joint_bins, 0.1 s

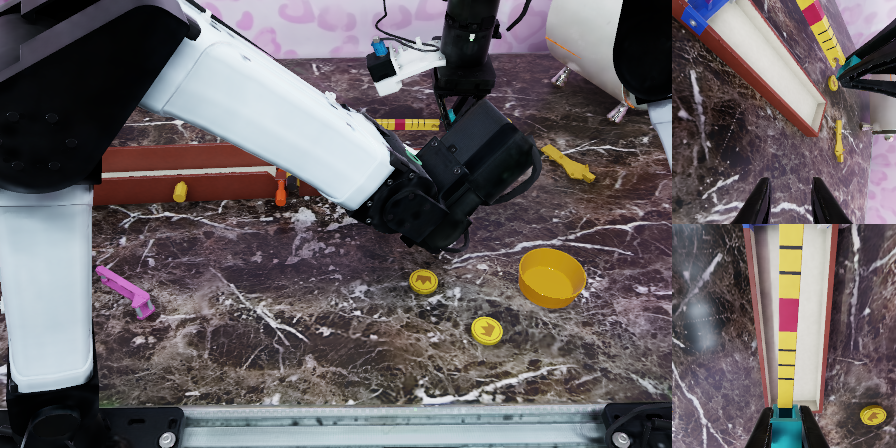R joints 26 130 120 -80 -3 -62, 393 -98 107, -1 4 -100, 100 -2 -2, 16. L joints -69 108 62 -2 -41 -98, 265 -77 96, 79 -24 -56, 35 -58 74, 28. Camera -219 45 540, 70 1 -72, 0 -100 -2

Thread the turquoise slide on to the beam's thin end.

128 128 128 128 128 128 25 128 128 128 128 128 128 76
